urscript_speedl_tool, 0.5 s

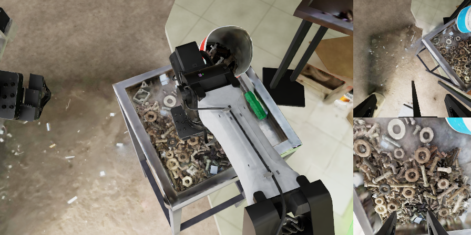R 43 712 287, -2 99 13, 95 -2 30, 42. L -258 500 265, 10 88 47, 98 -2 -19, 95. Camera 802, 0 92 40, 100 0 0

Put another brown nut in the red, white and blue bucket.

speedl(in_tool([-0.006, 0.000, 0.037, 0.01, -0.09, -0.01]), a=5) # right
rq_move(138) # right
speedl(in_tool([0.000, 0.000, 0.000, 0.00, 0.00, 0.00]), a=5) # left
rq_move(0) # left
